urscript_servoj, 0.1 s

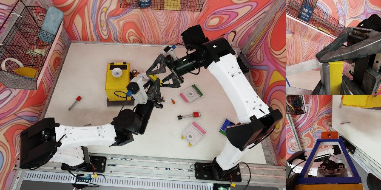R joints 28 104 117 -77 -56 34, 271 3 328, -19 84 -51, 4 -51 -86, 91. L joints -68 79 41 60 -49 -11, 259 5 330, 93 -29 23, -37 -81 45, 24. Camera -87 24 853, 48 3 -88, 6 -100 0
servoj([0.4971, 1.8163, 2.0363, -1.3461, -0.9792, 0.5880]) # right
rq_move(1) # right
servoj([-1.1906, 1.3837, 0.7119, 1.0427, -0.8508, -0.2002]) # left
rq_move(189) # left

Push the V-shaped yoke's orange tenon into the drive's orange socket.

servoj([0.5179, 1.7833, 1.9986, -1.2753, -0.9538, 0.6263]) # right
servoj([-1.1906, 1.3837, 0.7109, 1.0429, -0.8508, -0.1979]) # left
rq_move(255) # left
